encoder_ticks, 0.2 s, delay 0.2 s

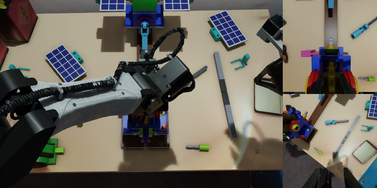R joints -7 82 63 -55 -24 -37, 301 -280 308, 29 37 -88, 57 -81 -16, 41. L joints -54 122 82 -35 -21 -51, 311 -15 178, 43 1 -90, 1 -100 -1, 28. Camera 12 -7 856, 41 0 -91, -1 -100 -1
1967,2982,2762,1417,1774,1626,41,1434,3436,2980,1654,1810,1464,28

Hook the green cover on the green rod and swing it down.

1967,2982,2762,1417,1774,1626,40,1421,3383,2991,1585,1811,1454,29
